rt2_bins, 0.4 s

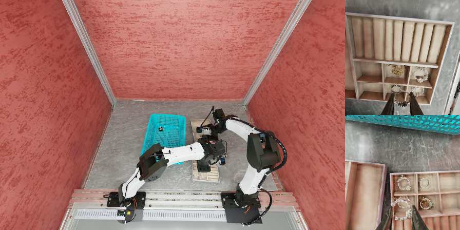R 341 -147 72, 4 48 -88, 100 3 6, 28. L 155 -113 67, 0 -12 -99, -100 -1 0, 22. Camera -122 62 880, 63 0 -77, 1 -100 0

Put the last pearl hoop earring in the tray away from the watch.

0 137 120 114 127 129 131 196 131 118 116 137 132 130 209
